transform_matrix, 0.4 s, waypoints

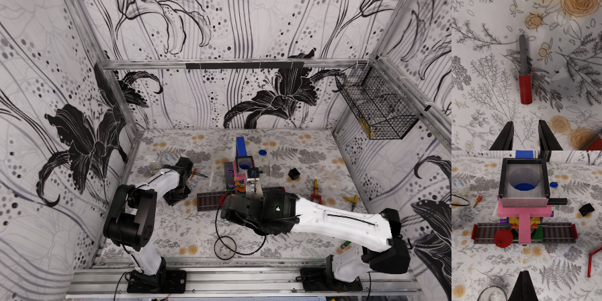R 193 -19 266, 71 4 -70, 6 -100 0, 0. L 302 282 50, 12 26 -96, 62 -77 -14, 27. Camera -129 58 897, 64 0 -77, -1 -100 -1
right matrix: 0.701 0.062 0.711 0.193 0.043 -0.998 0.044 -0.019 0.712 0.000 -0.702 0.266; gripper: 0.000
left matrix: 0.775 0.621 0.116 0.302 0.579 -0.772 0.263 0.282 0.253 -0.137 -0.958 0.050; gripper: 0.027

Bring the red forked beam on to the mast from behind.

right matrix: 0.700 0.062 0.711 0.193 0.043 -0.998 0.044 -0.019 0.713 -0.001 -0.701 0.267
left matrix: 0.502 0.686 0.526 0.285 0.421 -0.726 0.545 0.269 0.755 -0.052 -0.653 0.045; gripper: 0.033
